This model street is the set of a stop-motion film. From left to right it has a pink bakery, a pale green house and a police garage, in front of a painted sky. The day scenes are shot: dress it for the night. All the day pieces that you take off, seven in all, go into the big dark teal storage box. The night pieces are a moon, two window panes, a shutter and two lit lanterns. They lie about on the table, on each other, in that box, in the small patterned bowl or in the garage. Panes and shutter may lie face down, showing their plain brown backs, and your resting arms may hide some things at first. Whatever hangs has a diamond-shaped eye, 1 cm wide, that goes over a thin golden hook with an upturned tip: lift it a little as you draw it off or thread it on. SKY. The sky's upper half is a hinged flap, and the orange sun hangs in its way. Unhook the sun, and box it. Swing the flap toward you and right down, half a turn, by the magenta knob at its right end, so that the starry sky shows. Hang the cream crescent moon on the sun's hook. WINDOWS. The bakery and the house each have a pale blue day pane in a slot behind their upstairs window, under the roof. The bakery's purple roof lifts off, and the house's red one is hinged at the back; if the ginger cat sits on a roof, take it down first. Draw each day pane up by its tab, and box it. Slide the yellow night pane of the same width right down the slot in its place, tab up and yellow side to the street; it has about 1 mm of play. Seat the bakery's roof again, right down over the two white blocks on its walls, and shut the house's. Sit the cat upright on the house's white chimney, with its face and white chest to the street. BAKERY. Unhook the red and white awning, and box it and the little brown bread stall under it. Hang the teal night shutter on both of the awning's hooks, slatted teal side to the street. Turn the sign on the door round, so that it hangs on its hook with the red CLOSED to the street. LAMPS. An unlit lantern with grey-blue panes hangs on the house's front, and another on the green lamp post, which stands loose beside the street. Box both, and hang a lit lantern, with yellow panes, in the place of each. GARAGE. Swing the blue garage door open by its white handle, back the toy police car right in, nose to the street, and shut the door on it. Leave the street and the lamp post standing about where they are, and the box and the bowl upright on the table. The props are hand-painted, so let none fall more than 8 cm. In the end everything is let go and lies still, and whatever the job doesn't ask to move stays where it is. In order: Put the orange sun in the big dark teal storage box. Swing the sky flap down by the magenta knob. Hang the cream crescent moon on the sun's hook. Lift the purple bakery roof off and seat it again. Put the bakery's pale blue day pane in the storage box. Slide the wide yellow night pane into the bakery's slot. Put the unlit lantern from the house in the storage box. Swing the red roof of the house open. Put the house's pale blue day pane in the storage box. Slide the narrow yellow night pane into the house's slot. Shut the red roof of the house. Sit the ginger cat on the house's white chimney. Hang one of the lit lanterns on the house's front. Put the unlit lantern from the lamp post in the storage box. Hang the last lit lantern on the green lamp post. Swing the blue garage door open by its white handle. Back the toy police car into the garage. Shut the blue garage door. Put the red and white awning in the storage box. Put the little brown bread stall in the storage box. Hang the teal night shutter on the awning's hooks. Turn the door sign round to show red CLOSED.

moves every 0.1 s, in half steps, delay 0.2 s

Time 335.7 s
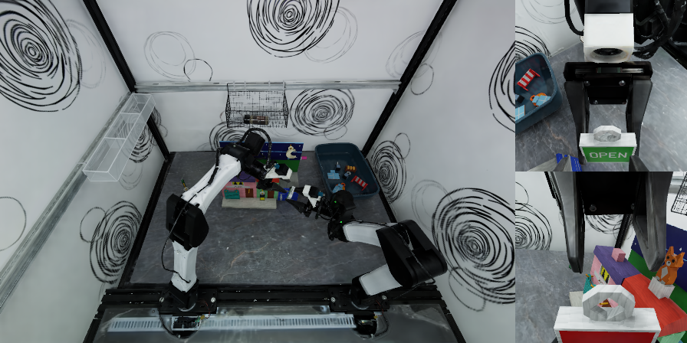C550 R524668362407502535534479592045 L523652360584552482463528411038

R477574515462568514490 L349484446494438520500
R465574526458576515490 L365484453495438515500
R461576539458582515490 L381492460492442512500
R466592544460592504490 L414496469491454508500
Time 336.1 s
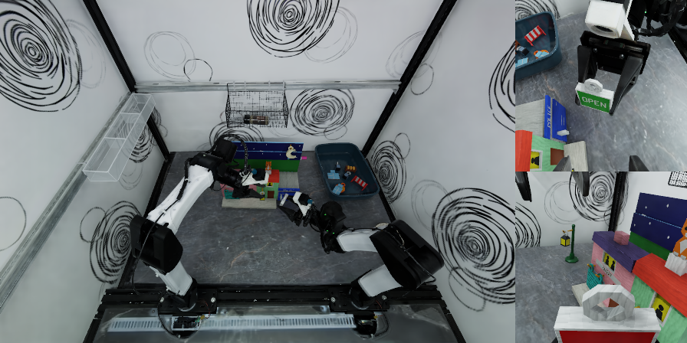C550 R515680358415509551551494586045 L499652351580560502487521403038

R467604548465596497490 L435498473491464506500
R467602556474604493490 L461498482492476502500
R468600562481610490490 L475496487494484499500
R463584567496612491490 L487496488494492499500
